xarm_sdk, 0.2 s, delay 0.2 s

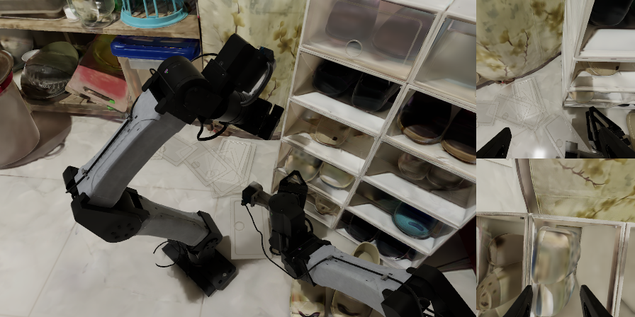R 254 216 169, 88 44 -15, 12 8 99, 50. L 200 308 374, 75 13 -65, 14 -99 -4, 90. Camera -196 5 786, 50 45 -74, 67 -74 0
right.set_servo_cartesian([253.9, 215.7, 169.2, 98.4, 0.8, 116.8])
right.set_gripper_position(445)
left.set_servo_cartesian([200.0, 308.0, 374.4, -176.9, -49.1, 5.7])
left.set_gripper_position(809)

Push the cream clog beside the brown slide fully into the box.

right.set_servo_cartesian([279.8, 229.4, 166.0, 99.1, 1.0, 114.4])
right.set_gripper_position(439)
left.set_servo_cartesian([188.3, 337.3, 348.2, -179.7, -44.8, 14.0])
left.set_gripper_position(842)
